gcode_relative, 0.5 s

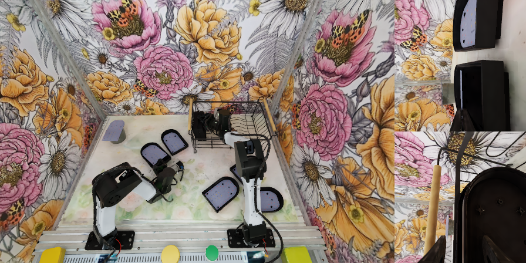R 584 -102 145, 65 72 -26, -1 -33 -94, 47. L 364 125 53, 94 27 -21, -17 -15 -97, 2. Camera -125 -78 890, 64 0 -77, -1 -100 -1

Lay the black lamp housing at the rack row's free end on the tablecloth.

T1 G91 G1 X-0.5 Y1.2 Z0.2 A0.0 B0.0 C0.0 S47.8
T2 G91 G1 X0.0 Y1.4 Z0.5 A0.2 B0.1 C0.3 S0.0
